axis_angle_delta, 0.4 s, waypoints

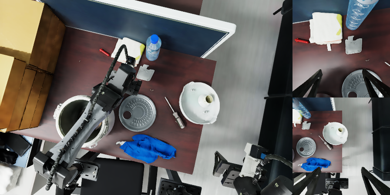R 274 -307 306, 46 1 -89, -1 -100 -2, 93. L 481 105 111, 45 -6 -89, -15 -99 -1, 93. Camera 375 6 836, 6 0 -100, 22 -97 1

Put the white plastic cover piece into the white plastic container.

left position: 5.6 -5.9 -6.8; rotation: -0.16 -0.99 0.05 9.3
